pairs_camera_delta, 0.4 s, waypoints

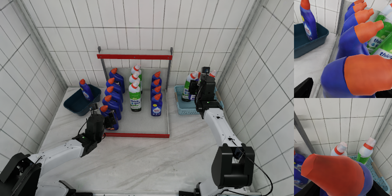R 278 -84 857, 16 -51 84, 99 13 -11, 65. L -234 89 878, -2 -48 88, 97 -23 -10, 92. Camera 900, 0 -65 -76

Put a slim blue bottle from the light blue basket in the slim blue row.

R: position x=-28 y=+98 z=-30 rotation rx=-3.4 ry=-16.4 rz=-20.6 grip=-40 | L: position x=-11 y=+25 z=-59 rotation rx=+1.7 ry=+0.0 rz=+1.4 grip=+1
